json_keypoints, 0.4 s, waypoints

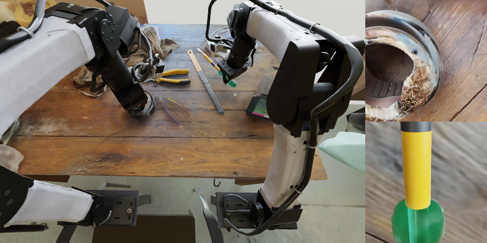R 440 -173 42, 1 2 -100, 58 -82 -1, 22. L 302 135 126, 4 -6 -100, -80 -60 1, 67. Camera 54 -14 559, 38 1 -92, 2 -100 -1
{"right": {"points": [438.7, -174.4, 162.3, 427.7, -155.4, 42.4, 451.9, -189.7, 42.1]}, "left": {"points": [297.4, 142.6, 246.1, 266.8, 109.4, 126.7, 336.7, 161.5, 126.1]}}

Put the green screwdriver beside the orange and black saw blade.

{"right": {"points": [438.7, -174.4, 147.3, 434.5, -164.6, 27.4, 446.0, -180.9, 27.3]}, "left": {"points": [302.6, 135.8, 212.5, 271.9, 102.6, 93.1, 342.0, 154.9, 92.5]}}
